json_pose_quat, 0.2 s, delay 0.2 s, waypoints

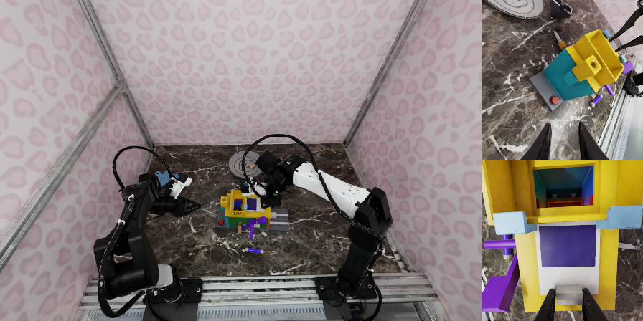R 268 -29 152, 3 26 -97, 99 -11 0, 23. L 252 233 166, 24 -79 -57, -58 -59 56, 29. Camera -140 64 874, 66 -1 -75, -2 -100 0
{"right": {"position": [0.268, -0.029, 0.152], "rotation": [0.089, -0.737, -0.663, -0.097], "gripper": 0.023}, "left": {"position": [0.252, 0.233, 0.166], "rotation": [0.394, 0.856, -0.226, 0.245], "gripper": 0.029}}

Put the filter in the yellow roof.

{"right": {"position": [0.269, -0.021, 0.152], "rotation": [0.091, -0.731, -0.669, -0.096], "gripper": 0.000}, "left": {"position": [0.252, 0.232, 0.166], "rotation": [0.396, 0.856, -0.224, 0.244], "gripper": 0.030}}
